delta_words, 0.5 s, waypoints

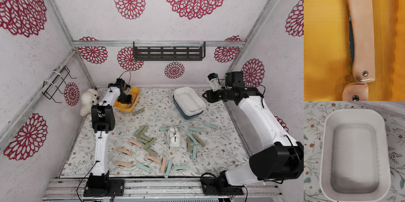R 323 521 484, -25 71 65, 93 0 36, 35. L -178 759 618, 25 93 27, 95 -18 -25, 21. Camera 792, 0 77 64, 100 -1 0

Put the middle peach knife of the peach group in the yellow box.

R right 0 open 1 L right 7 down 4 away 2 cw 1 tipright 1 close 21
